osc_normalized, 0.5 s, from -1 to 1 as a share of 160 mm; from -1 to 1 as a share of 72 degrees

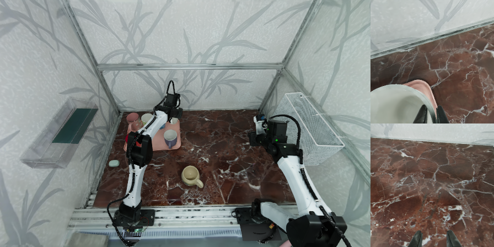R 332 -304 243, 77 7 -64, 10 -100 0, 23. L 583 95 157, 67 -22 -71, -30 -95 1, 10. Camera -128 51 889, 64 -1 -77, -2 -100 0

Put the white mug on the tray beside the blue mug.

[0.000, 0.000, 0.000, 0.000, 0.000, 0.000, 0.51, -0.003, -0.002, -0.253, 0.004, 0.014, 0.000, 1.00]
